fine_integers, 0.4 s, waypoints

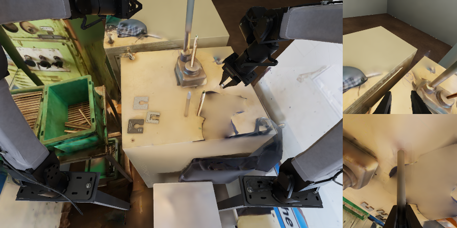R 326 -181 87, 10 32 -94, -67 -68 -30, 13. L 528 125 236, 66 -66 -36, -64 -75 19, 30. Camera -77 -5 535, 53 1 -85, 2 -100 1
32629,-18096,8685,-26077,10269,309,1283,52810,12527,23636,21309,-6341,13509,2964

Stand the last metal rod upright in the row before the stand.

27846,-16234,12477,-23339,12569,4920,0,52808,12527,23643,21307,-6341,13510,3020
